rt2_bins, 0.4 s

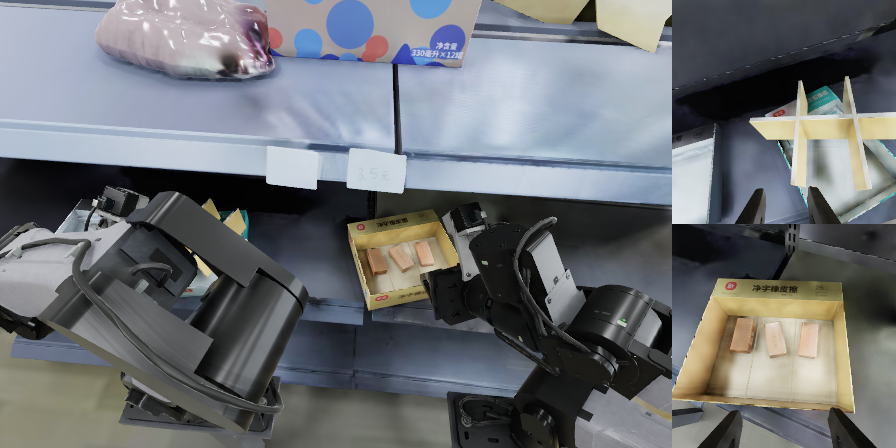R 179 -109 106, 70 28 -66, 37 -93 0, 61. L 178 339 122, 86 -12 -50, -24 -96 -17, 30. Camera -125 41 574, 64 3 -77, 8 -100 2

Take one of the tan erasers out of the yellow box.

0 128 128 128 128 127 127 88 128 128 128 130 128 129 172
